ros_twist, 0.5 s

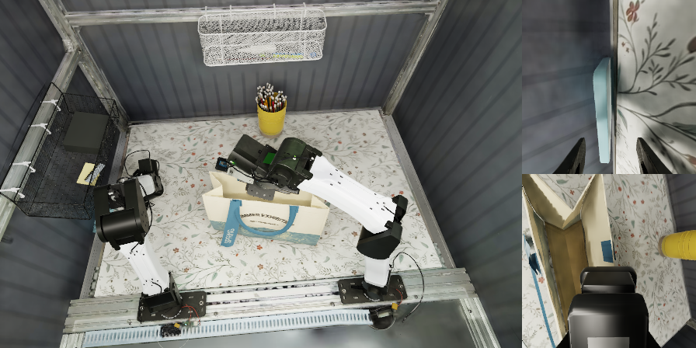R 251 23 295, 48 18 -86, 85 -33 41, 38. L 339 509 35, 1 84 -55, -3 -55 -84, 46. Camera -145 40 946, 53 -3 -85, -8 -100 -1

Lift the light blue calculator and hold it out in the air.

right_twist: {linear: {x: -0.006, y: 0.007, z: -0.075}, angular: {x: 0.03, y: 0.40, z: 0.15}}
right_gripper: {position: 0.000}
left_twist: {linear: {x: -0.008, y: 0.059, z: -0.014}, angular: {x: -0.01, y: 0.01, z: 0.03}}
left_gripper: {position: 0.032}
